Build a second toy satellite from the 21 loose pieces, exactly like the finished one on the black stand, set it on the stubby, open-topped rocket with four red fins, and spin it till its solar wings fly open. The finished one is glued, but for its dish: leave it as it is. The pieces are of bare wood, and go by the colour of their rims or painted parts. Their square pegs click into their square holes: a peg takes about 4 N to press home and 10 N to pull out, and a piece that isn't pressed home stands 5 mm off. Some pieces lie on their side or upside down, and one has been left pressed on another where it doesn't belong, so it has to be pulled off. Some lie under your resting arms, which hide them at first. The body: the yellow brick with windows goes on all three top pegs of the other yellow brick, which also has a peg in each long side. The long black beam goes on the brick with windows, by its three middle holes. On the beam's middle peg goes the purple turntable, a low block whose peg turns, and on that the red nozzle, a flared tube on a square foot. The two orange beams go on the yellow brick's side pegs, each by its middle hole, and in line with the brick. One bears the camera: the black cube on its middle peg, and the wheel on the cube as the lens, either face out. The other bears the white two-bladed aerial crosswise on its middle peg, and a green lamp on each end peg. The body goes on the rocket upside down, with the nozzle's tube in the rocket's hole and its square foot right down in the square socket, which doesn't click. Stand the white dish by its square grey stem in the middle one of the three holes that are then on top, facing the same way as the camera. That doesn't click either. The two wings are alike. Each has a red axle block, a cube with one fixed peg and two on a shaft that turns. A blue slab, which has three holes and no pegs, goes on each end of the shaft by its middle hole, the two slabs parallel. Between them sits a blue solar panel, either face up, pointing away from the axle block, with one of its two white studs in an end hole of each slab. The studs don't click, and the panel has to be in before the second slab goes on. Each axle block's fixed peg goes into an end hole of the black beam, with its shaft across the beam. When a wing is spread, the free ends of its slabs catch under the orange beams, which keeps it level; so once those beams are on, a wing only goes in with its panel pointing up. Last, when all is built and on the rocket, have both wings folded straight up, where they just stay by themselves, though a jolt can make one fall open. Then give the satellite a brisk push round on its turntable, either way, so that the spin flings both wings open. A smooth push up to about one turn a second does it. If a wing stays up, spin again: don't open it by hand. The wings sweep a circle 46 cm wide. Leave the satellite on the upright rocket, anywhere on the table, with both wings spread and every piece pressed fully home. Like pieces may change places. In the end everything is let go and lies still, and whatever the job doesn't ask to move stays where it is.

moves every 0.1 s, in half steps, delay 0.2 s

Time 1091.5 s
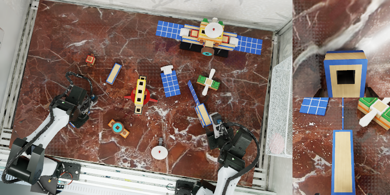C580 R566818281474571565593500537047 L428841290500600500571500429042

hold
L500500498500500500460
L500500498500500500460
L500500500500500500470
L500500500500500500470
